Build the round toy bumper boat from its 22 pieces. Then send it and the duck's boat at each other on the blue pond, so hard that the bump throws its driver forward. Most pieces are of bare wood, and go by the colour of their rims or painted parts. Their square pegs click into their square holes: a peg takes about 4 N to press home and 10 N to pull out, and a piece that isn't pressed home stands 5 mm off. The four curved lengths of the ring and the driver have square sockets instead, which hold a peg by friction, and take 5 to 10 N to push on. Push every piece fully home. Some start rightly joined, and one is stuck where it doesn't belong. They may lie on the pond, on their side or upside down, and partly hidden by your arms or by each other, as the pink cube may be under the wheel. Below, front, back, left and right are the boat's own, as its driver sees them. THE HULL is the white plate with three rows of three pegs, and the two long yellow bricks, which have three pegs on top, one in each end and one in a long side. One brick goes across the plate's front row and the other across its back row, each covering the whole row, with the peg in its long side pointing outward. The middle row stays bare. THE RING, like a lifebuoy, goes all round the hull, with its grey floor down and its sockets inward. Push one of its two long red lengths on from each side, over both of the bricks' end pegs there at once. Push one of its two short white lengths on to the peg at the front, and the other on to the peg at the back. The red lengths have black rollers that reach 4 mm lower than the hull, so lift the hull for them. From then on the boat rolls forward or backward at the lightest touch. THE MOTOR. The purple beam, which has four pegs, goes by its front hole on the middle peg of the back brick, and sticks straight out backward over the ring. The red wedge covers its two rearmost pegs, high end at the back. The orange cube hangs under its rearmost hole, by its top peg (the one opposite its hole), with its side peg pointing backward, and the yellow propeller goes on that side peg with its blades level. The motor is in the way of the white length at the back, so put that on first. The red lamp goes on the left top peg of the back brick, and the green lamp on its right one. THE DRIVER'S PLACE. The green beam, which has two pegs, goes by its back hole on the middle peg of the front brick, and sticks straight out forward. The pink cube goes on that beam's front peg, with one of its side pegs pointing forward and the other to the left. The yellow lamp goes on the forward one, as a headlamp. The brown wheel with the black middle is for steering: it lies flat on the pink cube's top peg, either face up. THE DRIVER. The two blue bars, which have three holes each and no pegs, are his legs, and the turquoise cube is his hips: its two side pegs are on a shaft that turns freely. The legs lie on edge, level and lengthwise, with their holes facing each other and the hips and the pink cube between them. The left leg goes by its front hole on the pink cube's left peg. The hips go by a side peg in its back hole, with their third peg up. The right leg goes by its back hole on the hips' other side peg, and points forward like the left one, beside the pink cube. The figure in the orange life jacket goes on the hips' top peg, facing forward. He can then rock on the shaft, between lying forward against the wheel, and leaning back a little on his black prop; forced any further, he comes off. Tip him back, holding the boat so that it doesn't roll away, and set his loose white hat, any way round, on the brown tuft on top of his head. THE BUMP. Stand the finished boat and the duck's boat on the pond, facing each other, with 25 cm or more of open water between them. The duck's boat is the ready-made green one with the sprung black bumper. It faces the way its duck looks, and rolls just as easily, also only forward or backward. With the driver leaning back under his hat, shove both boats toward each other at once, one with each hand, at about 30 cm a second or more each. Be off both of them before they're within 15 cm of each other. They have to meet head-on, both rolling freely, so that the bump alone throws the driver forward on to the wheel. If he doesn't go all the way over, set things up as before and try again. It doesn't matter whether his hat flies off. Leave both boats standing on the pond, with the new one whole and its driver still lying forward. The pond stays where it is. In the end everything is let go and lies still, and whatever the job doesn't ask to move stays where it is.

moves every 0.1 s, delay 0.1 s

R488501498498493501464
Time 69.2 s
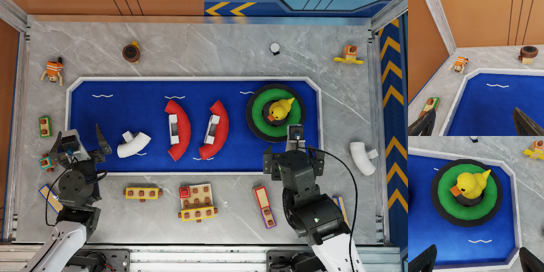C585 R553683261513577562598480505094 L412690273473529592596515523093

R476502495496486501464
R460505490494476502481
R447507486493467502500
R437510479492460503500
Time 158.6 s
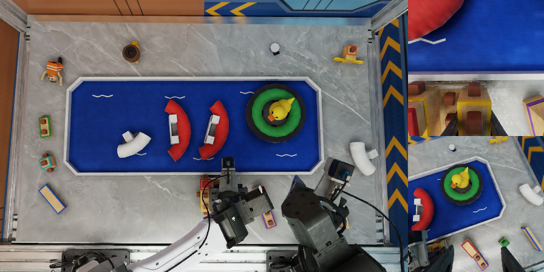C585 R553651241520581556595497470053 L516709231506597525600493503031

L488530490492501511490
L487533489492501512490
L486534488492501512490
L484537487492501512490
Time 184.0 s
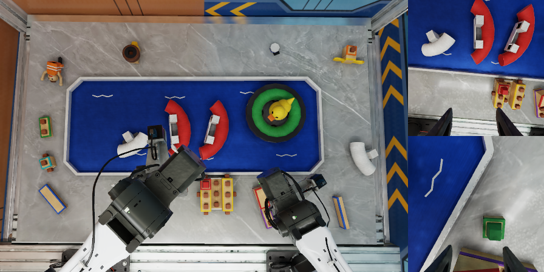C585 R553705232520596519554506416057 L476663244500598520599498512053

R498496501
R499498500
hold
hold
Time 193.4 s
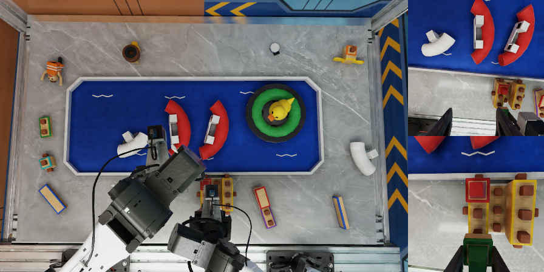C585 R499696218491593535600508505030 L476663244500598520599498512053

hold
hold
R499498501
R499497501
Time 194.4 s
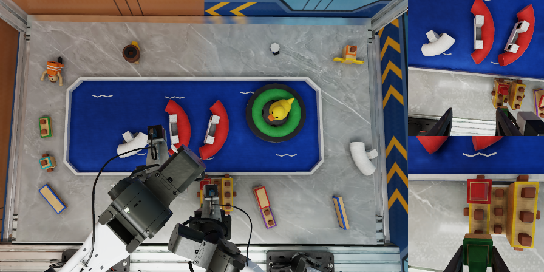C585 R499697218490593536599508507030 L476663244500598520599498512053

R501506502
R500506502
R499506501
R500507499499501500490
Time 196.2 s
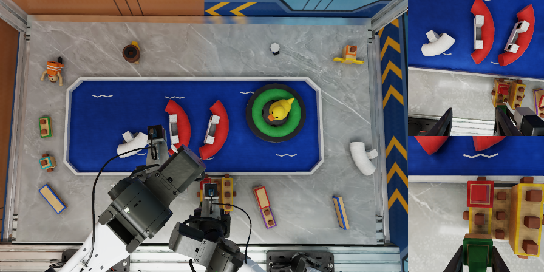C585 R498699219489592538599509507030 L476663244500598520599498512053

R492500505
R495501501499500501490
R496502500
R497502500
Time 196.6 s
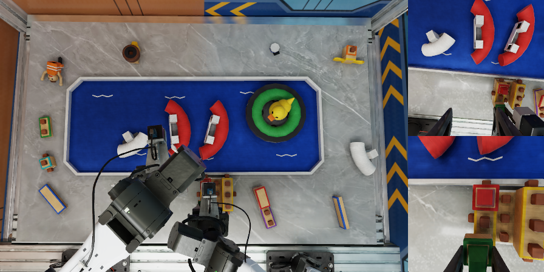C585 R496698220487591539599511507030 L476663244500598520599498512053

R496502500
R496502500
R497502500
R497502500
R497502500
R496502500
R496502500
R497502500
R496502500
R497502500
R497502500
R497502500
R496502500
R496502500
R497502500
R497502500
R497502500
R497502500
R497502500
R497502500
R498502499
R499502499
R500502499
R500502499
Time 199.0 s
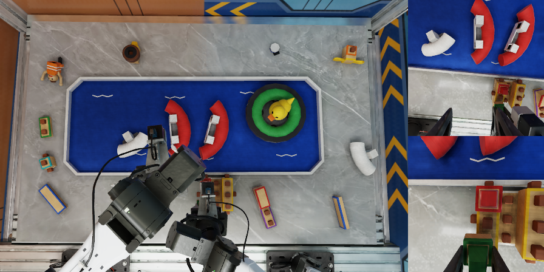C585 R496698220487591539599511507030 L476663244500598520599498512053

R500495499
R500488499500500500490
R503485497
R508485496501500498490
R512488494
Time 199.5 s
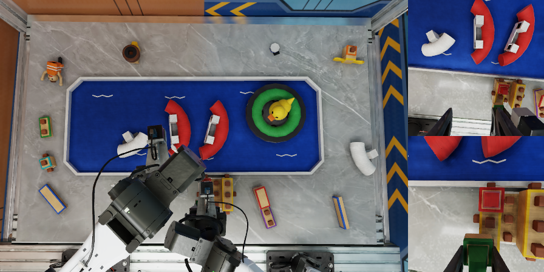C585 R495697220487591538599511507030 L476663244500598520599498512053

R513489494500501498490
R511488496
R508490497
R506491498
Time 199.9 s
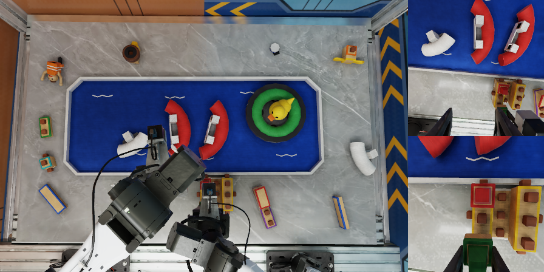C585 R498696219490592537599508507030 L476663244500598520599498512053

R504491498
R504491498
R503491498
R503491499
R503491499
R503491499
R503491499
R503491499
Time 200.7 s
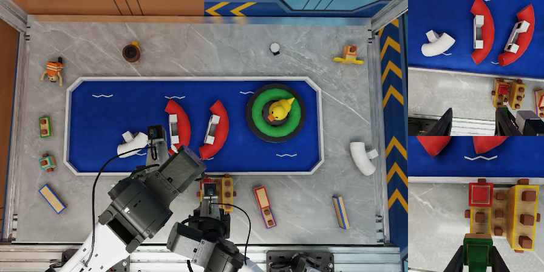C585 R498696219490592537599508507030 L476663244500598520599498512053

R503492499
R502495500
R502498500
hold
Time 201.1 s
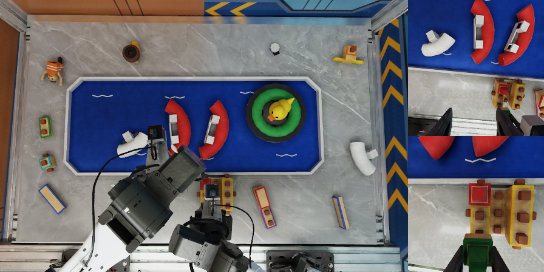C585 R499694219489592538599509506030 L476663244500598520599498512053

hold
R500503500
R500506499502500499490
R499509499
R499511499
R500512500
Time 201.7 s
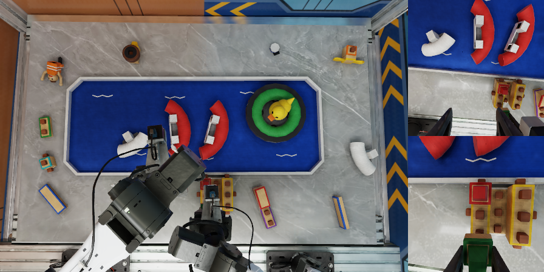C585 R498694218489592538599509507030 L476663244500598520599498512053

R500509501
R500506501
R501505501
R501505501
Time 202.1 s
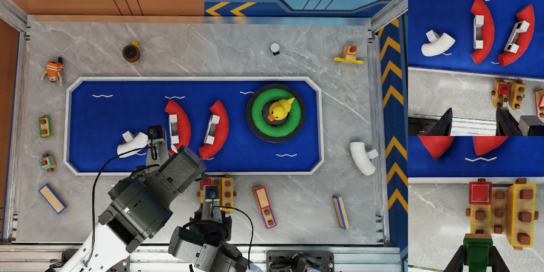C585 R498695218489591539599509507030 L476663244500598520599498512053

R501505501
R501505501
R501505501
R501505501
R501505501
R501505500
R500505500
R500504500
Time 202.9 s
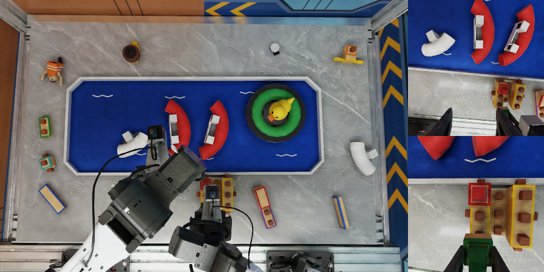C585 R499695219489591539599509506030 L476663244500598520599498512053

R500504500
R500504499
R500504499
R500504499
R500504499
R500504499
R500503499
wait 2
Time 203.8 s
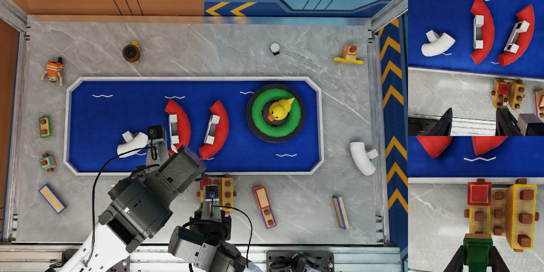C585 R498696219490591539599508507030 L476663244500598520599498512053

hold
R501503500499500500490
R501505501
R501507500
R500507501498499500490
R500506501
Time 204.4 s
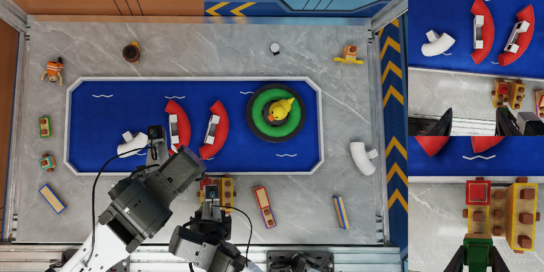C585 R499698218490592539599508507030 L476663244500598520599498512053

R499506501
R500506498
R502507497497499499490
R503508496496499498490
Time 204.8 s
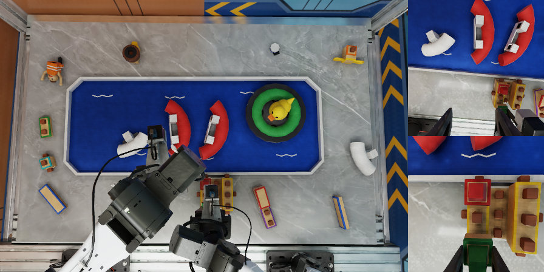C585 R499699218490592539599508507030 L476663244500598520599498512053

R503506496496499498490
R500505498497499499490
R498503499498499500490
R496501501
R494500503499499501490
R494500503
R492499505500499502490
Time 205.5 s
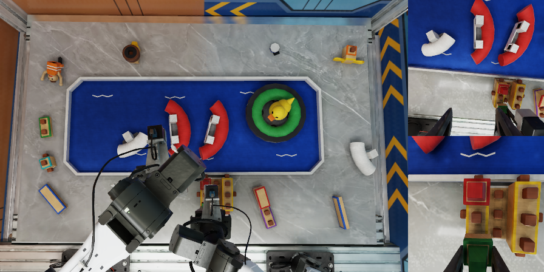C585 R499699218491592539600507507030 L476663244500598520599498512053

R490498507501500503490
R489498508501500503490
R488497509502500504490
R489495509502500504490
R489493509502500505490
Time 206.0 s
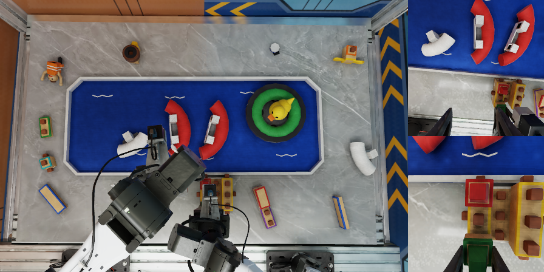C585 R498700219491592539600507507030 L476663244500598520599498512053

R489494507501500505490
R490494504501499504490
R490494504501499504490
R490494505501499504490
R490494505501500504490
R490494505501500504490
R490494505501499504490
R490494505501499504490
R490494505501500504490
R490494505501499504490
R490494505501499504490
R490494505501499504490
R490494505501499504490
R490494505501499504490
R490494504501499504490
R492495504500500504490
R495495502
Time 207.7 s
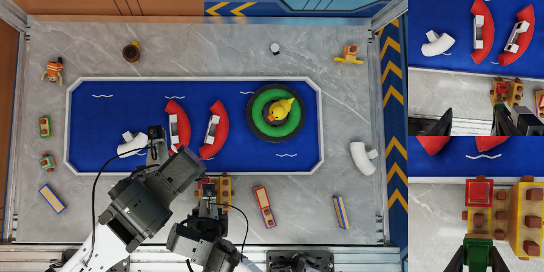C585 R496700220488591540599510507030 L476663244500598520599498512053

R498495501
R499496501
R499496500
R499496500
R499496500
R499496500
R499496500
R499496500
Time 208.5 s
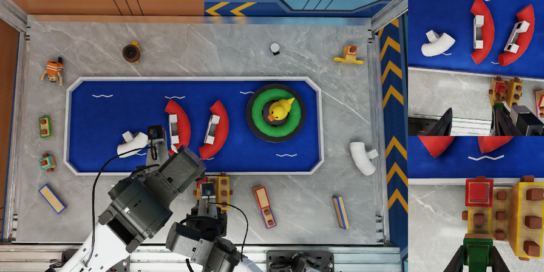C585 R496699220487591540599511507030 L476663244500598520599498512053

R500497500
R501498500
R502498500
R502498500
R502501499498500498490
R503504497496499496490
R504507496494499495490
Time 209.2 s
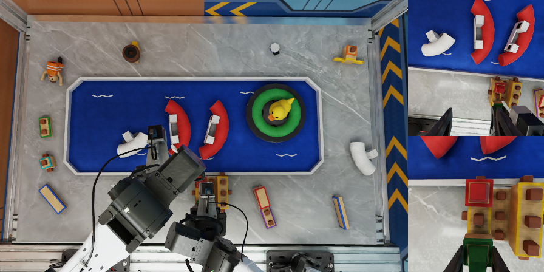C585 R495699220487591539599512506030 L476663244500598520599498512053

R506511495492499493490
R508511494493499493490
R510513493492499492490
R511514492491499491490
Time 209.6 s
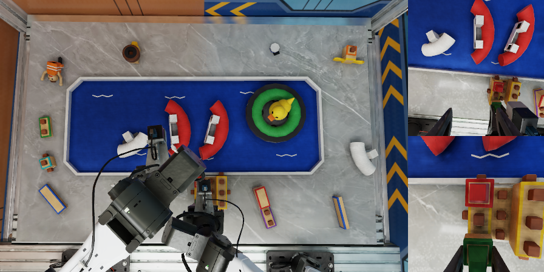C585 R494700221489593535599509506030 L476663244500598520599498512053

R512516491489499490490
R513518490488499490490
R513518490490499491490
R514519488491499491490
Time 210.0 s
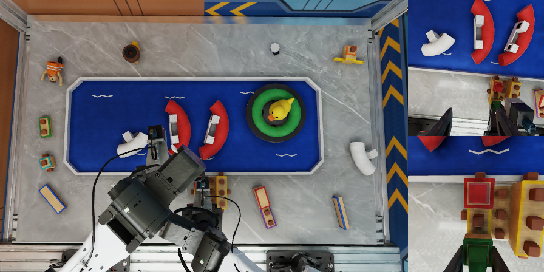C585 R494701221492595530600507505030 L476663244500598520599498512053

R516521486492498491490
R517523485491498490490
R519524484491498490490
R520526483490499489490
R522528482490499488490
R524530480489498487490
R500500500500500500490
hold
R501501499
R502503498
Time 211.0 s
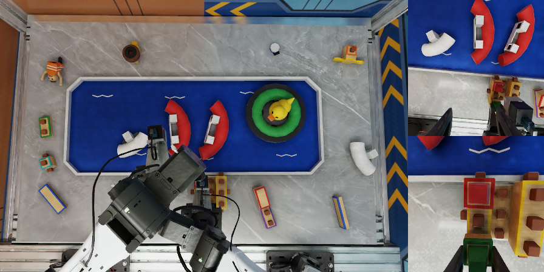C585 R494700221492595529600506505030 L476663244500598520599498512053

R503503497
R504505496498500498490
R505508495497500497490
R506510494496500496490
R507512492496500495490
R508513492496500494490
R509516491495500494490
R511518490494500493490
R512520488494500492490
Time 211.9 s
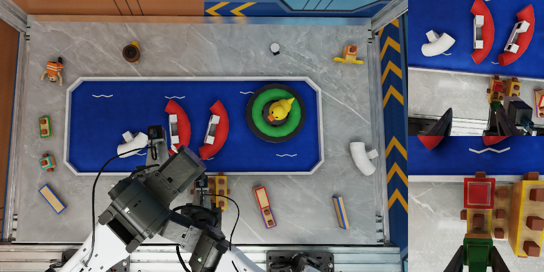C585 R494701221493595529600506505030 L476663244500598520599498512053

R513522487493500491490
R514523487493500491490
R516524486492500490490
R517526484491500490490
R519528483491500489490
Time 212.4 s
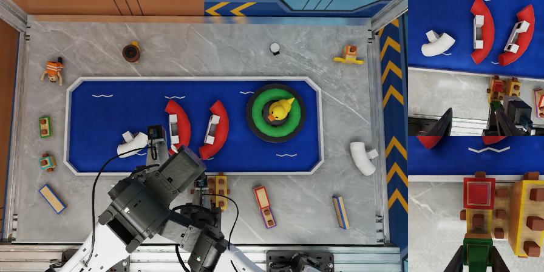C585 R494701221494596529600505505030 L476663244500598520599498512053

R520530482490500488490
R522531481490500488490
R500500500500500500490
hold
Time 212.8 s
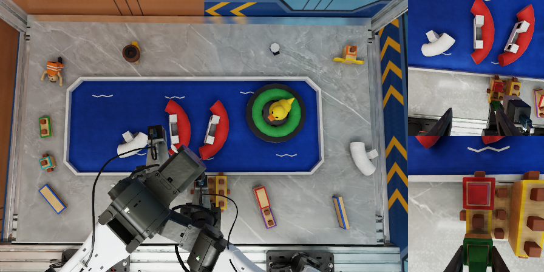C585 R494701221494596528600505505030 L476663244500598520599498512053

hold
R500502497
R500502497499499500523
R500502497499500500523
R500502497499500500521
R502502497
R503502497
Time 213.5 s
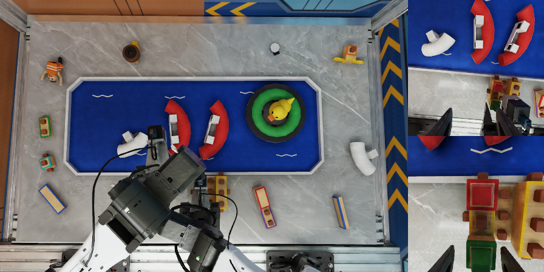C585 R493701221492595529600506505052 L476663244500598520599498512053

R504502496
R504491493 L495505505499493497508
R504481490500500498500 L489509511498486493508
R508471486506502494500 L480519517496474489505
R513465482513504490500 L473524522495465485500
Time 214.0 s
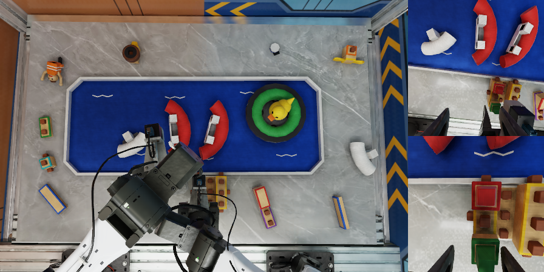C585 R491697221492595530600507505052 L473667247500598518597496523060

R518473479526506486505 L468528523495458481500
R524484482537508483505 L467530523495454478500
R521501485545508488500 L466531521496451476500
R516514490550507494500 L466531520497450475500
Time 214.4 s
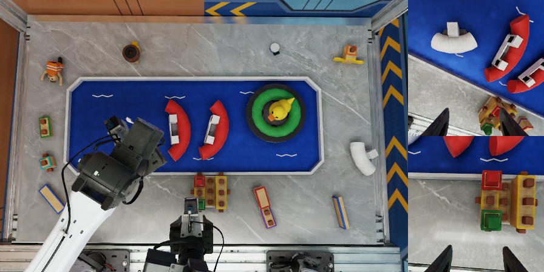C585 R489691212497586550600499507057 L461677253506599512580488559061

R515524497546505500500 L467531516497450475500
R510523501542502505500 L466530514497450475500
R508511512531501507500 L467528510498450475500
R506503520521502506500 L467527507498451475500
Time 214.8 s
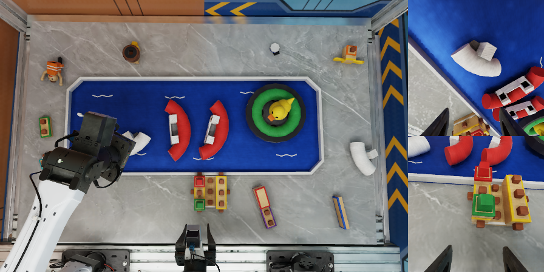C585 R492700207500561579599492506057 L445689256518597512535482592061

R504496517513502504500 L474522505499457477500
R504494510508502502500 L480519505500463479500
R506495505506500499500 L492517507500475484500
R508496503505500498500 L501518507500484488500
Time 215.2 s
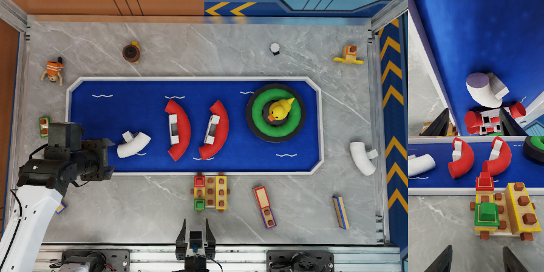C585 R491701210497553585600500504057 L433699256529594520485484598061

R509497504505500497500 L506509508501492493500
R510497503505500496500 L506504505501497495500
R511497504505500496500 L505502503500499497500
R511497503505500496500 L504502501499499497500
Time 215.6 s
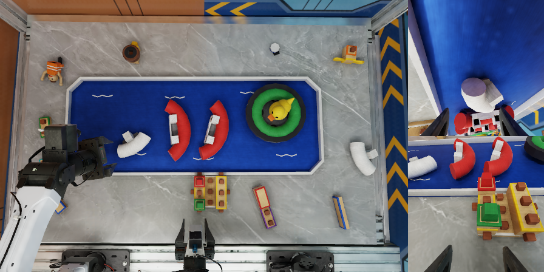C585 R490701210496553585600501504057 L433700258531592524479483596061

R511497503505501496500 L504503500499499497500
R512497503505501495500 L504503499499499497500
R512497504505501495500 L504503499
R512498504504500495500 L504503498498500497500
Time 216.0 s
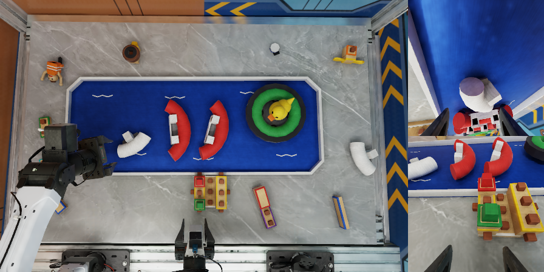C585 R490700210496552585600502504057 L433700259531592524478482596061

R512498504504500495500 L504503497498500498500
R512498503504500495500 L504503497498500498500
R512498503504500495500 L504503497498500498500
R512498503504500495500 L504503497498500498500
R512498503504500495500 L504503497498500498500
R512498503504500495500 L504503498498500498500
R512498502504500495500 L503503498
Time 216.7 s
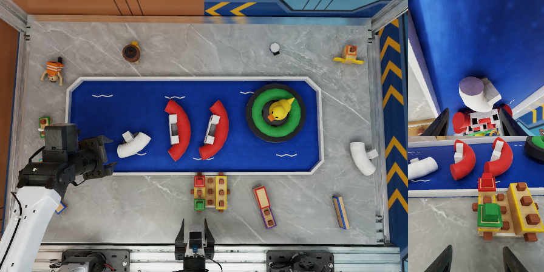C585 R490700210496552585600502504057 L433700259531592524478482596061

R511498502504500495500 L502503498
R509497502503500496500 L501503498
R507497502503500497500 L501503499
R507498502502500497500 L501503499
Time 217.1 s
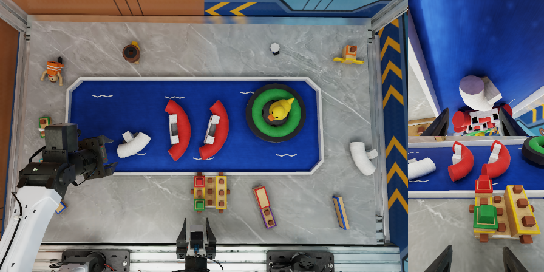C585 R491700211497551586600500504057 L434700259532592524478482596061

R507498502502500497500 L501503499
R507498501502501497500 L501503499
R506498501502500497500 L501503499
R506498501502500497500 L501503499
R505498501 L501503499
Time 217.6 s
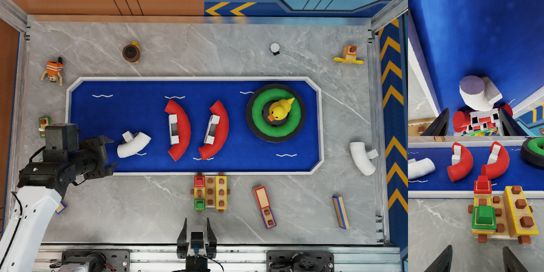C585 R492700211497550586600499504057 L434700259532592524478483596061

R505498501 L500502499
R505498501
R505498502
R505498501
R505498501 L502506499
R505498501 L504509499499501499500
R505498502 L506511500
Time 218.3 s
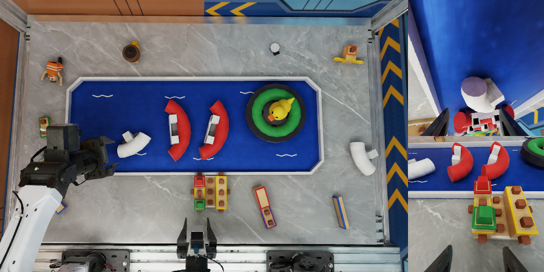C585 R492700211497550586600499504057 L434702257533592522478485596061

R505498502 L505508502
R505498501 L505506503
R505498501 L505506503
R505498501 L504505503
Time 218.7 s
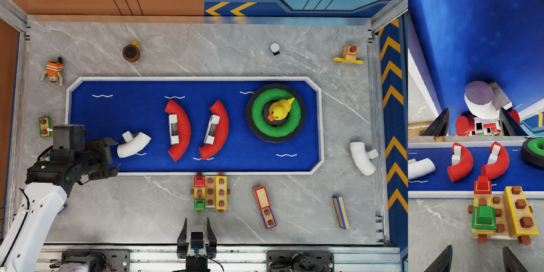C585 R492700211497550586600499504057 L436704257534592521479486597061

R505498501 L500502503
R505498501 L497497504
R505498501 L497496504
R505498501 L498496504
